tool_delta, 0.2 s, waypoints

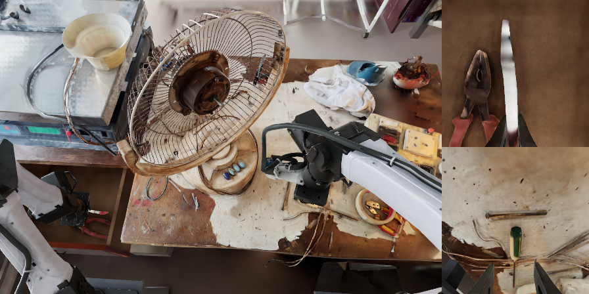R 187 647 199, 1 100 -1, 35 0 94, 40. L -491 906 222, -30 94 18, 5 -17 98, 10. Camera 960, -2 89 45, 100 3 0

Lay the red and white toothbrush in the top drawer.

R486493556504497503501 L491496527500500500490
